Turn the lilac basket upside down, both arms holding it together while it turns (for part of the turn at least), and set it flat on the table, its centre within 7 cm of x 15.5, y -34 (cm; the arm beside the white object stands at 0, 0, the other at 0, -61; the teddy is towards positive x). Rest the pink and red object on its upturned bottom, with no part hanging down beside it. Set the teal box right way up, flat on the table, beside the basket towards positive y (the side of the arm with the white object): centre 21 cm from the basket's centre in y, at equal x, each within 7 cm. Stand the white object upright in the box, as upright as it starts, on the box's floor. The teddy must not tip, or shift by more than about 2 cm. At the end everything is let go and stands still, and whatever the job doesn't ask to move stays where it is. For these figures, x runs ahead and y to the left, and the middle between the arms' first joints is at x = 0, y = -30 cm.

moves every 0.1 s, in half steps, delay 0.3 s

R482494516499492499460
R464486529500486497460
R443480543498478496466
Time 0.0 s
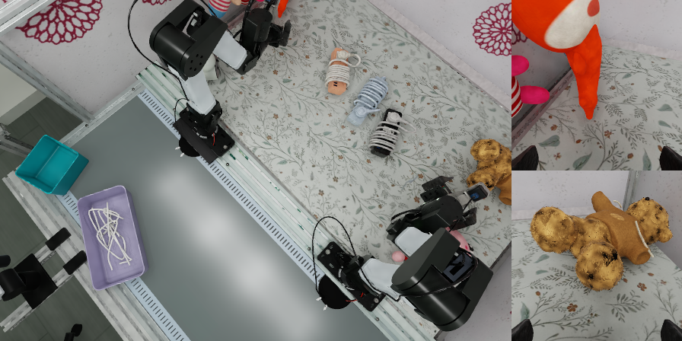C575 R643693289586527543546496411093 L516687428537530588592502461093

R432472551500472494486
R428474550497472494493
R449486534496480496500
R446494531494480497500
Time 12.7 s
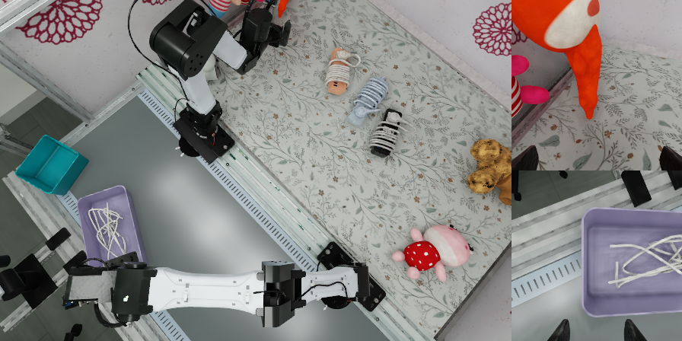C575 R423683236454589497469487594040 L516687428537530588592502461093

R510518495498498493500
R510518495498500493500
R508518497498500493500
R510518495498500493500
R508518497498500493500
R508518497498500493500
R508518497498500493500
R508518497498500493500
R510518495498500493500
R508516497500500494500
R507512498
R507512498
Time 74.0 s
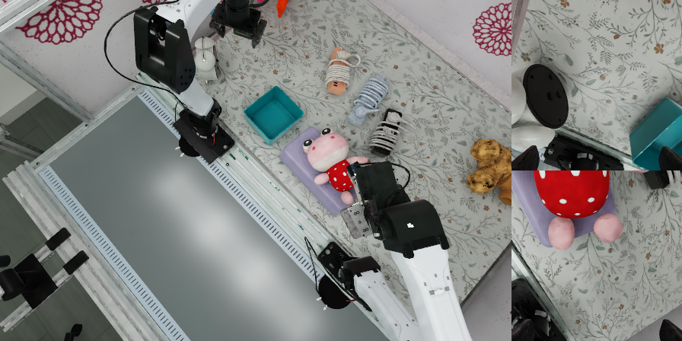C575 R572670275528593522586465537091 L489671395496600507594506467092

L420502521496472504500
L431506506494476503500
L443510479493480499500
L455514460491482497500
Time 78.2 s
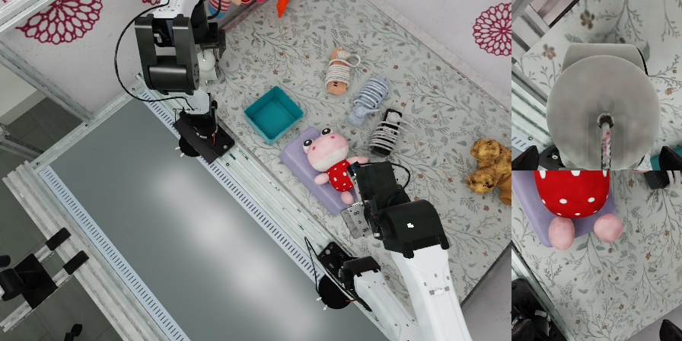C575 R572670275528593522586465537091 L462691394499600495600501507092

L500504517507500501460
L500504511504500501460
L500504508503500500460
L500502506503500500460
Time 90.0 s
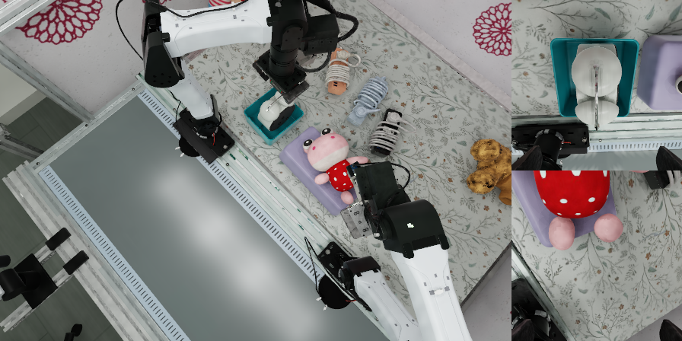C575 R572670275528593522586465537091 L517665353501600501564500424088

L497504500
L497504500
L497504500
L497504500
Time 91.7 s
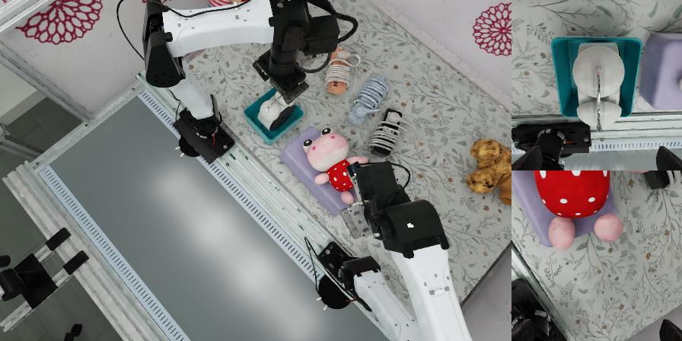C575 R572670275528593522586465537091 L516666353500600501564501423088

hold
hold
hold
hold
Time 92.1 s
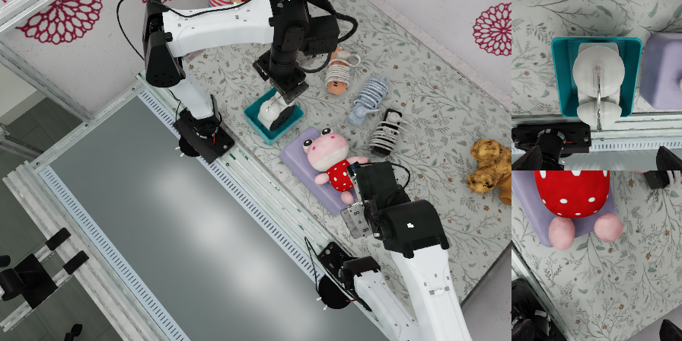C575 R572670275528593522586465537091 L516666353499600501564501423088

done
